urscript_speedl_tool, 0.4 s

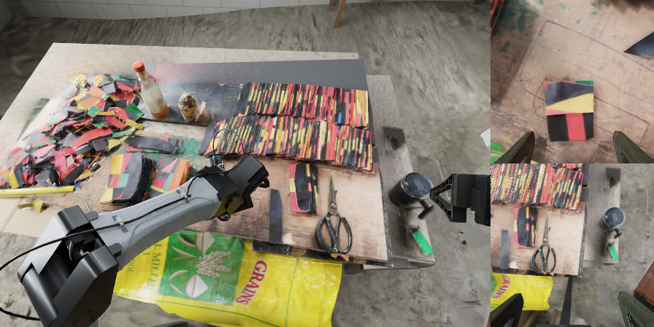R 360 386 159, 1 88 47, 100 2 -5, 92. L -54 651 252, -9 94 33, 96 -1 29, 77. Camera 700, 0 87 50, 100 0 0

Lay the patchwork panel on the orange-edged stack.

speedl(in_tool([0.000, 0.000, 0.000, 0.00, 0.00, 0.00]), a=5) # right
rq_move(0) # right
speedl(in_tool([-0.023, -0.003, 0.060, 0.02, -0.01, 0.01]), a=5) # left
rq_move(39) # left
